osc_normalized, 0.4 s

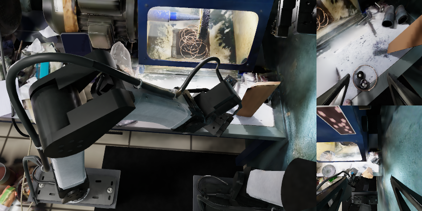R 279 -256 323, 49 0 -87, -2 -100 -1, 92. L 236 -142 30, 46 -37 -81, -61 -79 1, 78. Camera -85 -8 680, 46 3 -89, 7 -100 0

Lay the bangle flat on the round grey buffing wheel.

[0.000, 0.000, 0.000, 0.000, 0.000, 0.000, -1.00, -0.002, 0.002, -0.063, 0.003, 0.005, 0.001, -0.70]
